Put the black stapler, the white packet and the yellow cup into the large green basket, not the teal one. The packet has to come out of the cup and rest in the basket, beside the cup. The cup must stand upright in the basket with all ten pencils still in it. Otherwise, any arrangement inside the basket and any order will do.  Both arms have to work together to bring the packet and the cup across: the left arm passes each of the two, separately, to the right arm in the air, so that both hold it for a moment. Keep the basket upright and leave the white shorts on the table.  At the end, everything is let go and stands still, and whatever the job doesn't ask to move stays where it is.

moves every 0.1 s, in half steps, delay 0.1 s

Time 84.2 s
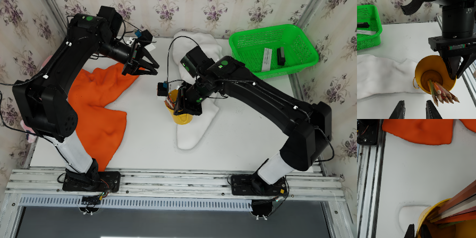C563 R503661340446584494499507600006 L486637364586549489489498401022

R553482543504512501494 L492506503
R556476552505516503494 L494508501
R538474539507510505494 L496508501
R535470543509512505494 L494508501
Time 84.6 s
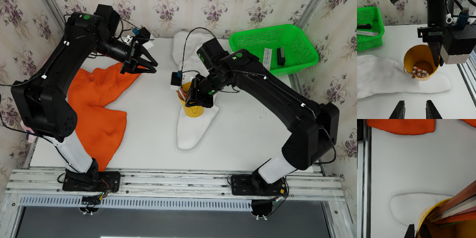C563 R513660348447585500511507599006 L486637365587549490489498401022

R536466551509516505494 L494508501
R544464564511522504494 L496508501
R537468557511518504494 L496508503
R537476557508520503494 L496508503
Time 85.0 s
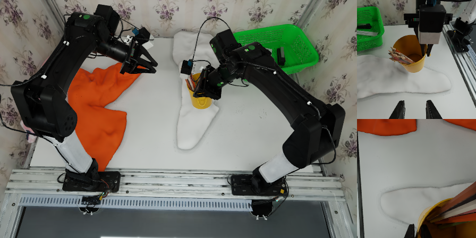C563 R519656356445583508521504598006 L486637364587549490489498401022

R540478563508522501494 L496508503
R547478576508526501494 L498506502
R540484567506522501494 L498506502
R540492567504524499494 L498506502
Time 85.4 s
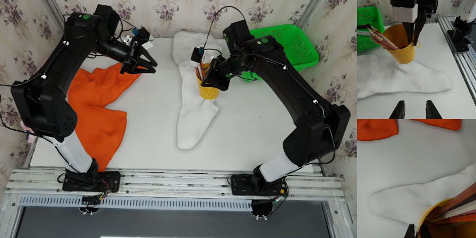C563 R526652365446582518532501595006 L485637365587549490489499401022

R542494569504526499494 L500506500
R548490580506530499494 L500504500
R540490569506524499494
R541490573508524499494
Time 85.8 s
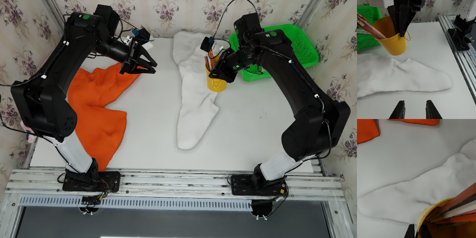C563 R533651373449582525544501590006 L485637365586550490489499401022

R544490578508526501494
R551490589510530501494
R544492577508526501494
R544492577510526499494
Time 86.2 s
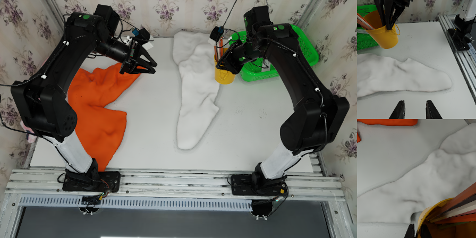C563 R541650383452581532556500583006 L485637365586550490489499401022

R546492580510528499494
R554490591510530501494
R546492578510526501494
R548494580510528499494
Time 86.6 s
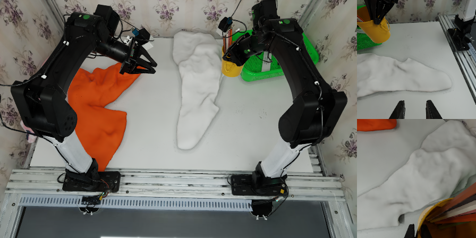C563 R548650392456581540566499575006 L485638365586550490489499401022

R548494580510528499494
R556490593512532498494
R546492578510526499494
R554496579510528499494
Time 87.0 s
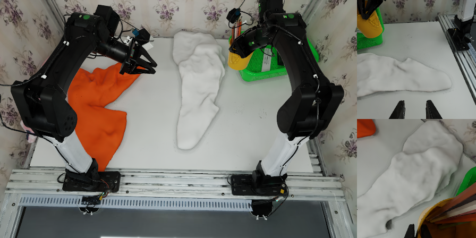C563 R554649402462580547575497566006 L485638365586550490489498401022

R554496581510530499494
R560496592512532498494
R550496580512528498494
R554498579512528498494
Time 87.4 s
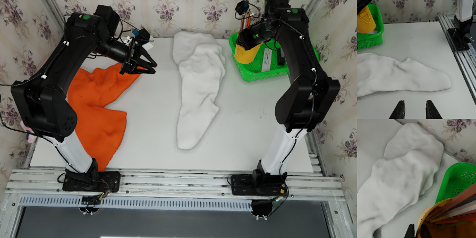C563 R562649411469579553583496555006 L485638365586550490489498401022

R556498581510530499494
R562498594512534498494
R554502577510528499494
R553518569508528497494
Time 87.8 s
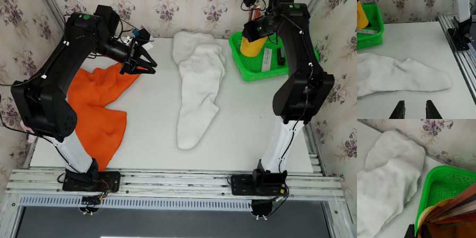C563 R569650421476578558590496543006 L485638365586550490489498401022

R553526571508528497494
R549522574512526496494
R549540574512524498494
R546554566512522498494
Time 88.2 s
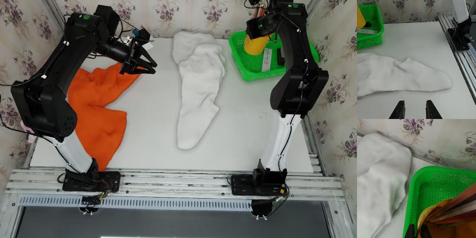C563 R574655428482578560594496534006 L485638365586550490489498401022

R537548557512518496494
R527568549510514497494
R518582542508510497494
R515582536508508497494
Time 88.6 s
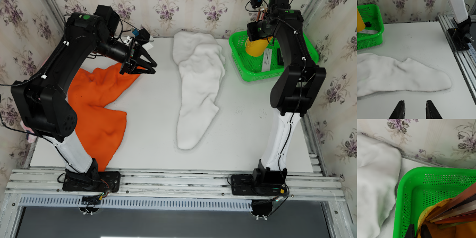C563 R577664432485577562596496528006 L485638365586550490489498401022

R513572534510506497494
R514560538514506496494
R513554536514504496494
R513542532511504494494
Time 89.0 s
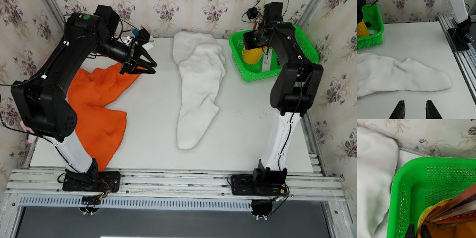C563 R577675433486578562596496527006 L485638365586550490489498401022

R513538531511504494494
R512534527509504495494
R512536525507504495494
R511534523507504495494
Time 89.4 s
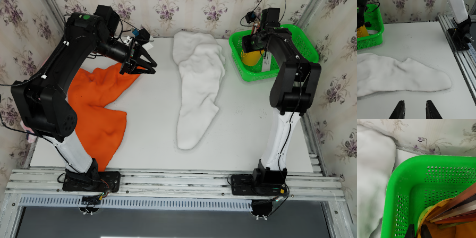C563 R577679434486576563596495527006 L485638365586550490489498401022

R511534521506504497494
R513536518506504497494
R511534519506504497494
R511532517505504495494
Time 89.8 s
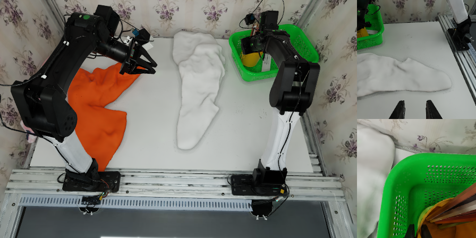C563 R577681435486576564596495527006 L485638365586550490489498401022

R511528517505504495494
R511524517505504495494
R511520517506504497494
R512520516504504497494
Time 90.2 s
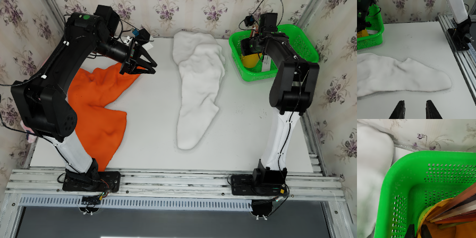C563 R578683435487576564596495526006 L485638365586550490489498401022

R512520514
R510520515
R508516513
R507506509
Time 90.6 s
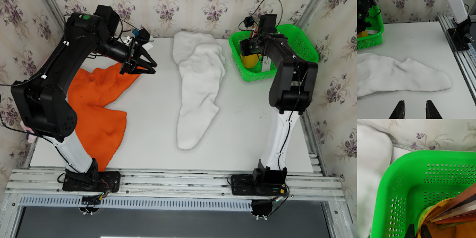C563 R578685436488576564596494526006 L485638365586550490489498401022

R505498505
R504498501
hold
hold
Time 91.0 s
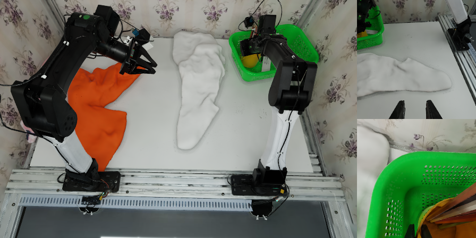C563 R579685437489575565597493525006 L485638365586550490489498401022

hold
hold
hold
R500502498500498500516
R500502498500498500516
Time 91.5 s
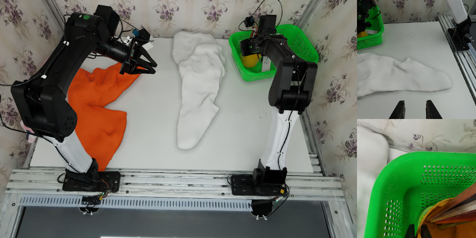C563 R579685437489575566597493525008 L485638365586550490489498401022

R498500498500500500513
R497504496
R497506494
R497506494
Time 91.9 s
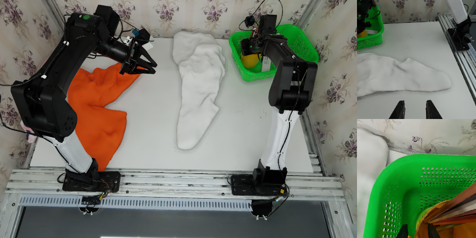C563 R579684438489574567597493525021 L485638365586550490489498401022

R497498494
R499488494
R501462490
R500438488
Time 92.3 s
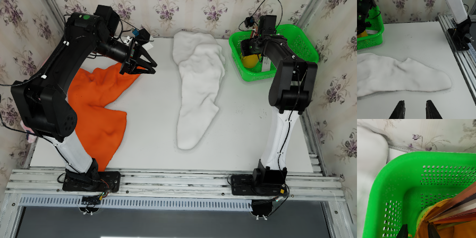C563 R579686437489575565597493525021 L485638365586550490489498401022

R497404476
R497370468
R497348454508500499500
R496342448510500499500
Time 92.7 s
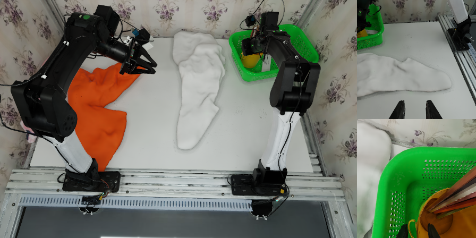C563 R579677432489577563597494525021 L485638365586550490489498401022

R497370454508500499500
R498404462
R499444476
R500466486
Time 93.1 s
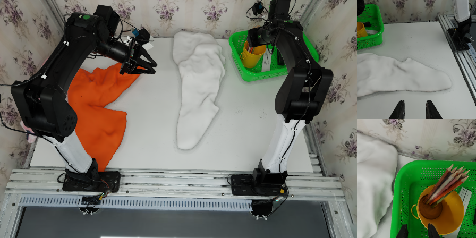C563 R579663427489575565597493525021 L485638365586550490489498401022

R501470490
R501466494
R500464498
R502462498
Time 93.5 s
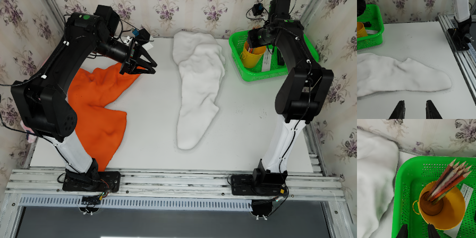C563 R579663426489577563597494525021 L485638365586550490489498401022

R502462500506500499500
R500468500
R500480498
R500494498
